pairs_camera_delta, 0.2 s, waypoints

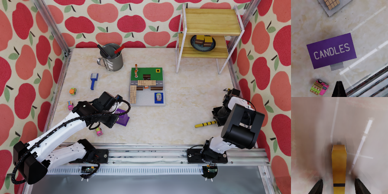R 407 139 1008, 1 49 87, 21 85 -48, 47. L -165 108 896, 21 20 96, 81 50 -29, 0. Camera 968, -1 -48 -87

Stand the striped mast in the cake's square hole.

R: rotation rx=-0.1 ry=+0.0 rz=+0.0 grip=-4
